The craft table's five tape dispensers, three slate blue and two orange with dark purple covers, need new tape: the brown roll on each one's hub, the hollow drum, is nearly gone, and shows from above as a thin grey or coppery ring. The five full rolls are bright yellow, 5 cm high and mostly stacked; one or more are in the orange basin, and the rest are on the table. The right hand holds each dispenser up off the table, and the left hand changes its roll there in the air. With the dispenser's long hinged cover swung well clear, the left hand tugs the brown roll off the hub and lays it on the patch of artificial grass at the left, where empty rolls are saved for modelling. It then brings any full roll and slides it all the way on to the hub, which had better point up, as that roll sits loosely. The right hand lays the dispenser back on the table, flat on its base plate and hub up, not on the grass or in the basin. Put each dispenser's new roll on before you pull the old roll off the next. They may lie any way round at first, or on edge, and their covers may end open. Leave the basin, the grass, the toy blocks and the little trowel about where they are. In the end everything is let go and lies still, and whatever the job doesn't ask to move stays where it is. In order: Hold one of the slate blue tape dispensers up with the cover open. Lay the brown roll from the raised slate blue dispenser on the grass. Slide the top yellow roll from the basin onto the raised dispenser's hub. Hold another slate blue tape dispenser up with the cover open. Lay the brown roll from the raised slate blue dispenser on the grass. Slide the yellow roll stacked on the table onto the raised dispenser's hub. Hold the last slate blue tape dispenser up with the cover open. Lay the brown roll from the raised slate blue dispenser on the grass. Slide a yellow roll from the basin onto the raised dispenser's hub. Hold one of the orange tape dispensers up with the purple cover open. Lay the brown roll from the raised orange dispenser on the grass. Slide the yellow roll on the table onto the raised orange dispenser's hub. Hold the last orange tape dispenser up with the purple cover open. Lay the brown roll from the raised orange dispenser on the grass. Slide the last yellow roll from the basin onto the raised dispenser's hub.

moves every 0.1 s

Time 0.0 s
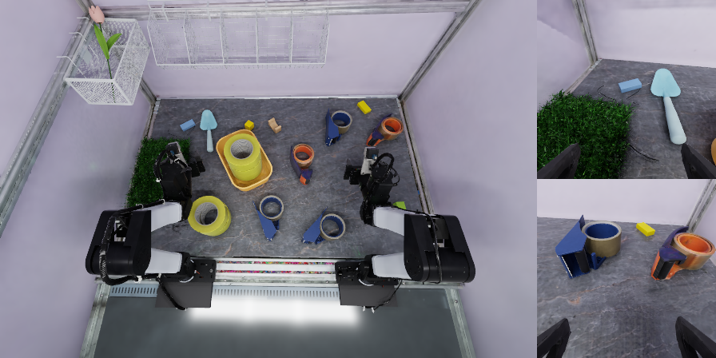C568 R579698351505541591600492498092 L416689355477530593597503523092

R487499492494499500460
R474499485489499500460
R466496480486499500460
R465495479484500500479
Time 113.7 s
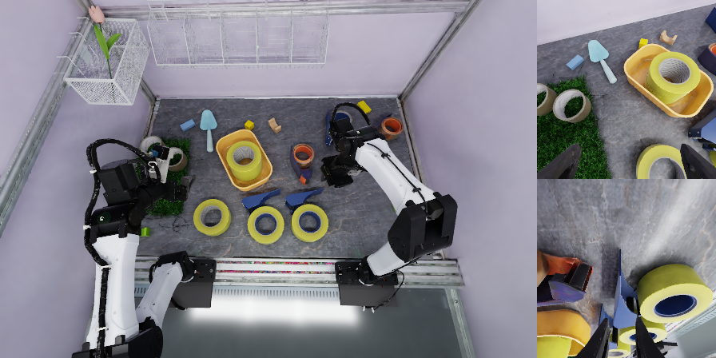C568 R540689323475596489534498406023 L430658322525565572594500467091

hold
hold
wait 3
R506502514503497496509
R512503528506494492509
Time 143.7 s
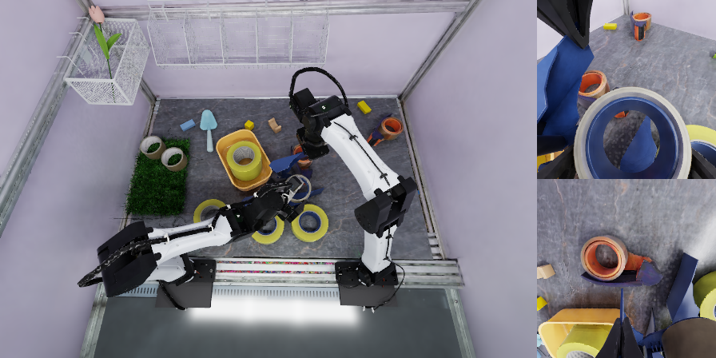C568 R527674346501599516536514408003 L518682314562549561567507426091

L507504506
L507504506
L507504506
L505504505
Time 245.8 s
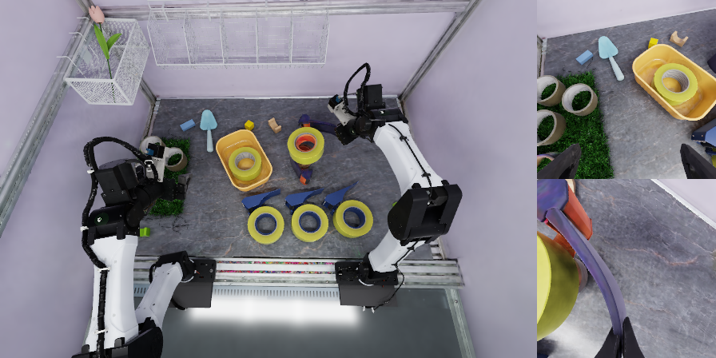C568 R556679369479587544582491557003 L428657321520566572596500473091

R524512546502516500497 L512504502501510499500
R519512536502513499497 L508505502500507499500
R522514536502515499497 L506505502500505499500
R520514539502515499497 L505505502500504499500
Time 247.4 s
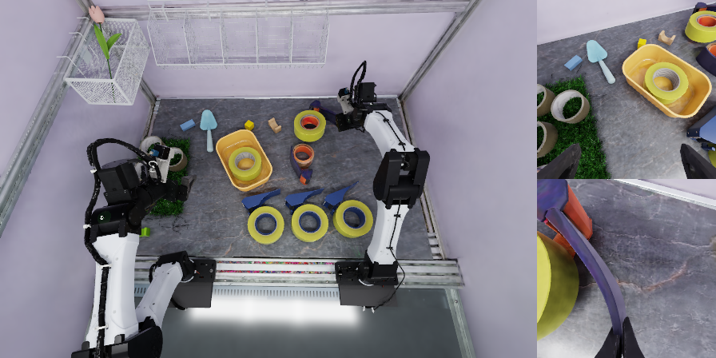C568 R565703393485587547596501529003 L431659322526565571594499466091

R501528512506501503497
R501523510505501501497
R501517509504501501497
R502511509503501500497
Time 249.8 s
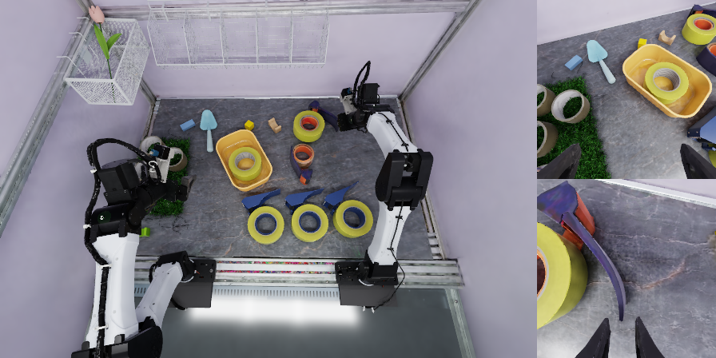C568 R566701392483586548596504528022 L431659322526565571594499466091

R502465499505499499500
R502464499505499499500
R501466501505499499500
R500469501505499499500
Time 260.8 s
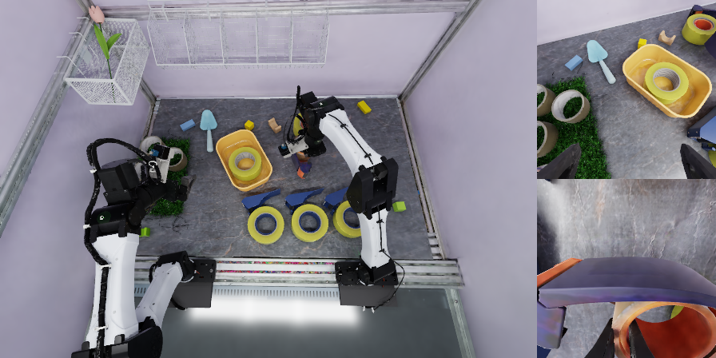C568 R530694352493600497471500596013 L431658322526565571594499466091

R501496494497530496490
R500497498499532497490
R499497500500532497490
R498496501500532497490
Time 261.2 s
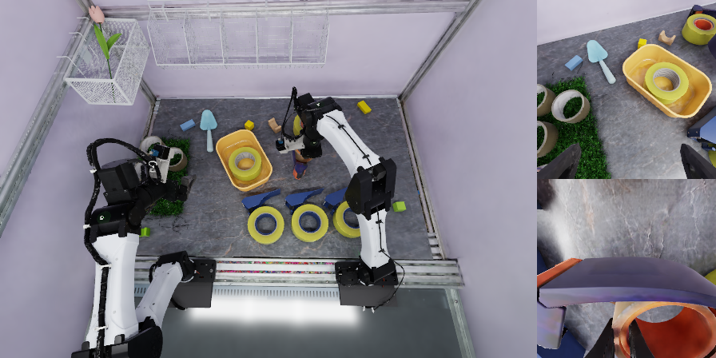C568 R529694350495600496498504600013 L431658322526565571594499466091

R498496501500532497490
R498495502501533497490
R498496503501533497490
R498496503501533497490
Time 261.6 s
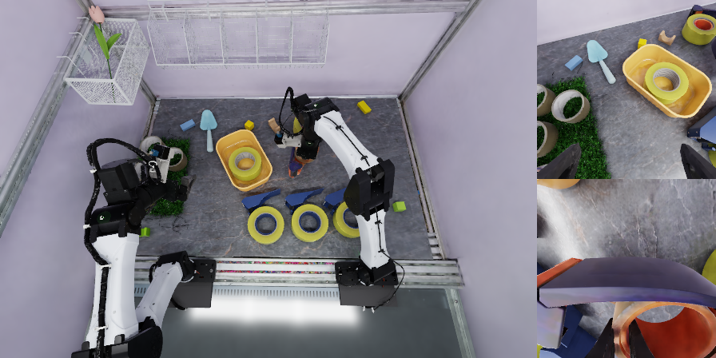C568 R528693349497600496527505596013 L431658322526565571594499466091

R498496503501533497490
R498497503501533497490
R498498503501532497490
R498498504501532497490
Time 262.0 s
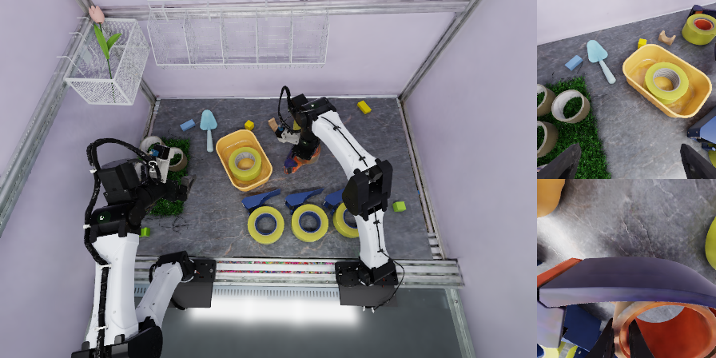C568 R526692348498600496554504584013 L431658322526565571594499466091

R497498504501532497490
R497497504501533497490
R498497503501533496490
R498497503501533496490
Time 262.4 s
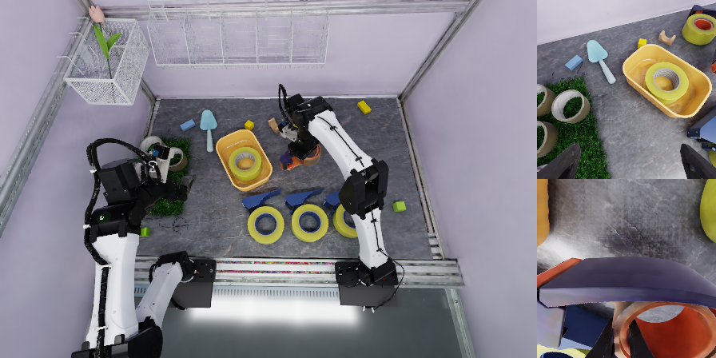C568 R524692348499600496576504565013 L431658322526565571594499466091

R499498503501533496490
R499498503501533496490
R500504503503532497490
R500510502504531498490
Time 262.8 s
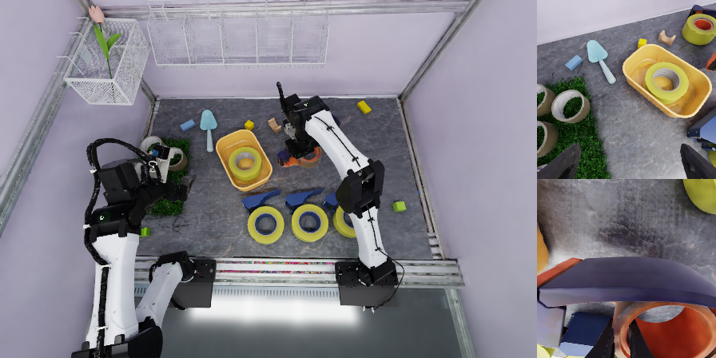C568 R522693347501600494591502541013 L431658322526565571594499466091

R501525502508522500490
R501530505513515503490
R499514511516508505490
R494501522518505507490
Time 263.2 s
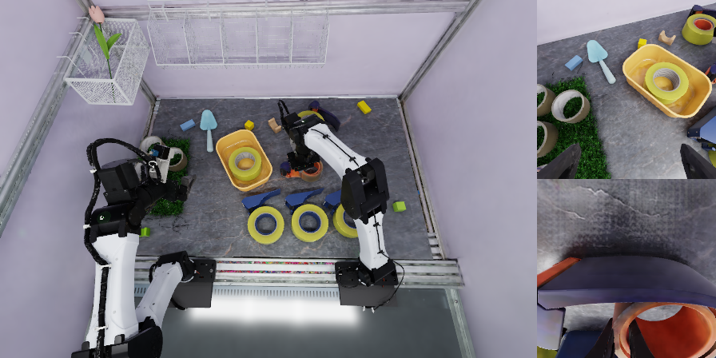C568 R524705342502600492596500528013 L431658322526565571594499466091

R492498526517503506490
R495503520513503504490
R498505515510503502490
R499504514508503501490
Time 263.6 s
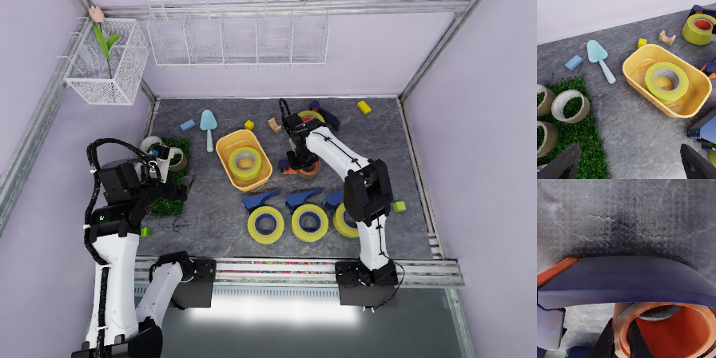C568 R522707344498600500596502528013 L431658322526565571594499466091

R500503512507502500490
R501502511506502499490
R502502509505502499490
R503502508505502499490
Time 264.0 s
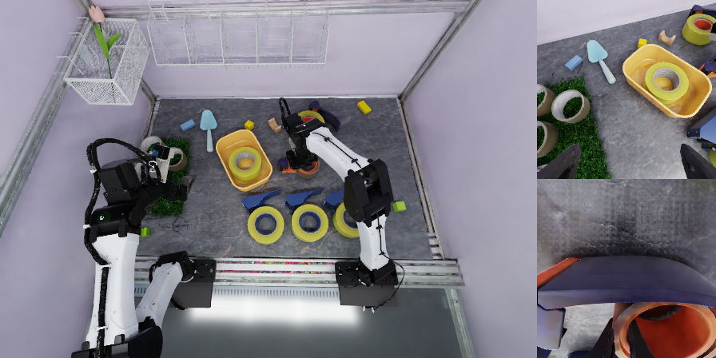C568 R522707345497600501596503528013 L431658322526565571594499466091

R503502508504502498490
R503502507504502498520
R504501506503502498520
R503501504502502498517
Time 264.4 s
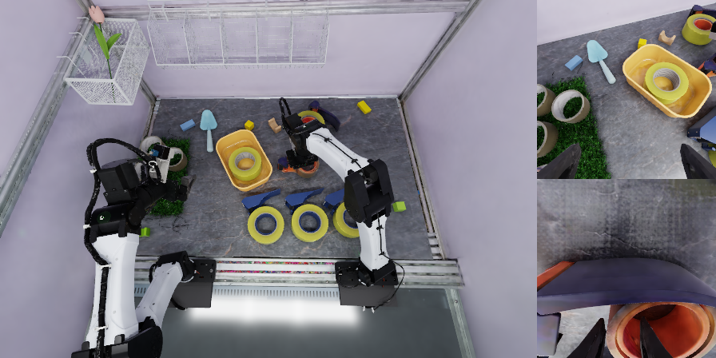C568 R523708347499600505597500526030 L431658322526565571594499466091

hold
hold
R498499499
R498483499
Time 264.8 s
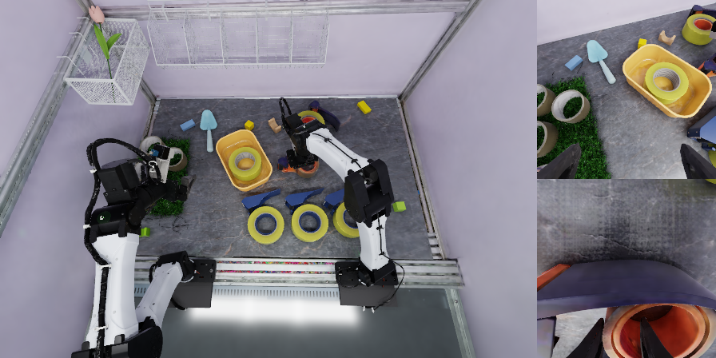C568 R523708348500600506597499525031 L431658322526565571594499466091

R498467498
R498448499
R499438497
R502455492
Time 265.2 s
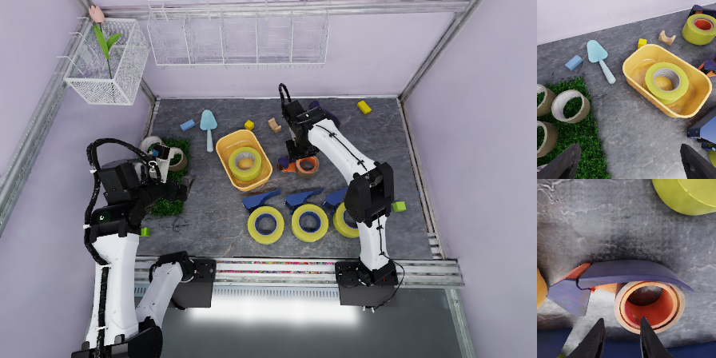C568 R521693351497599510597500525031 L431658322526565571594499466091

R505477488495499499500
R507498485493499497500
R505500488495499498500
R502500493497499499500
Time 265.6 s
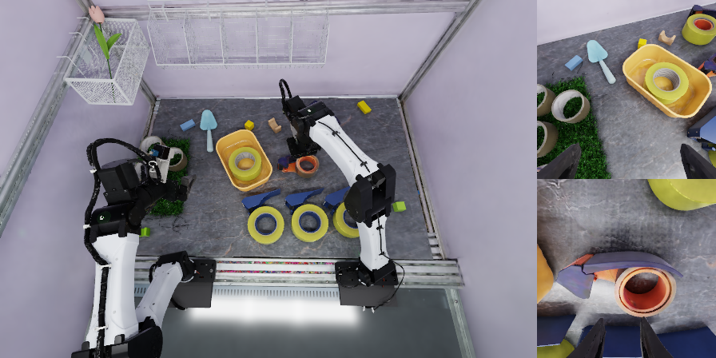C568 R522690349499600507597500525031 L431658322526565571594499466091

R501499495
R501499496
R500499497
hold
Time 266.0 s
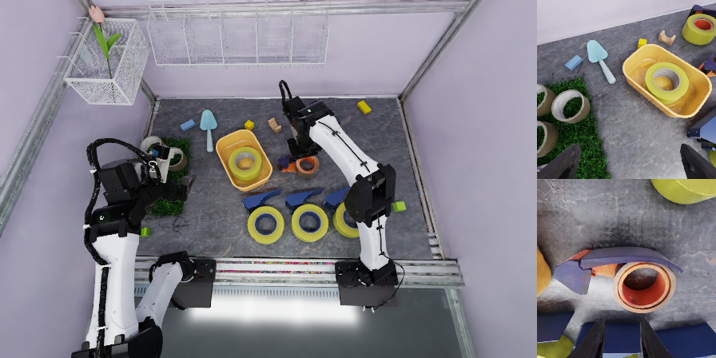C568 R523690348500600505597499525031 L431658322526565571594499466091

hold
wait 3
R501500503502493504493
R504501506504485506493
R506501509506480509495
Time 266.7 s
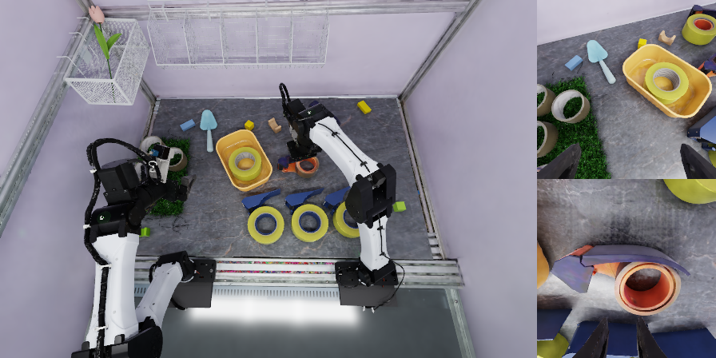C568 R523692346498600503594501534025 L431658322526565571594499466091

R506496513509477511500
R507492518511476512500
R505491519512475513500
R503493517512473513500
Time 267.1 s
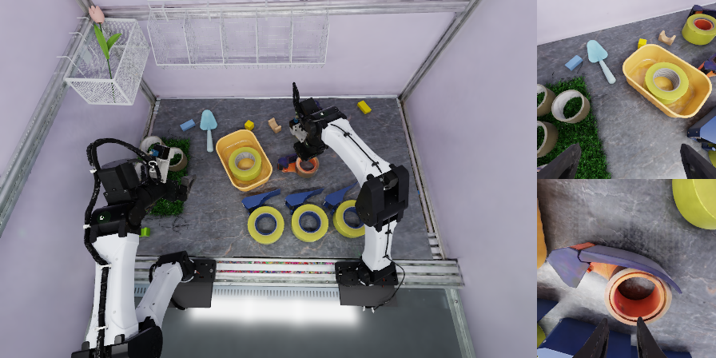C568 R527693349487599507584507553025 L431658322526565571594499466091

R502494516511473513500
R502494515511473513500
R502493515512473513500
R503493514511473513500
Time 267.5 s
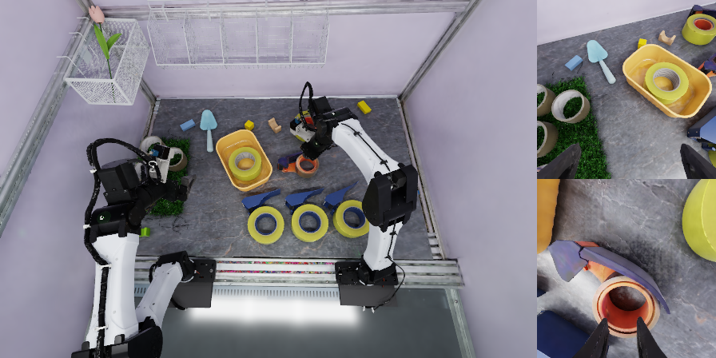C568 R529694352475596508568511573025 L431658322526565571594499466091

R503493513511473513500
R503493513511472514500
R502495512511472513500
R502498510510472513500
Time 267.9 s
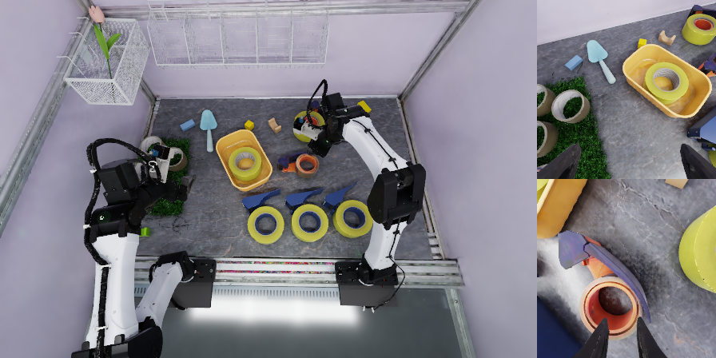C568 R532692355463592509547510588025 L431658322526565571594499466091

R502500510509472513500
R501502510508474512500
R502504510507476512500
R501503506505480510500
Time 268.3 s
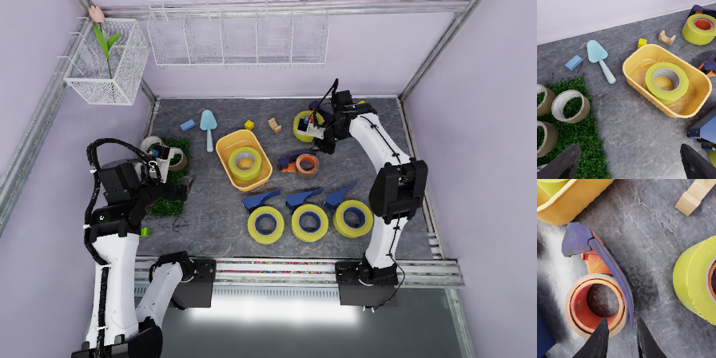C568 R534693358453588506524506597025 L431658322526565571594499466091

R501502504504480510500
R501502504504480510500
R502502503503482510500
R501503500501488508500
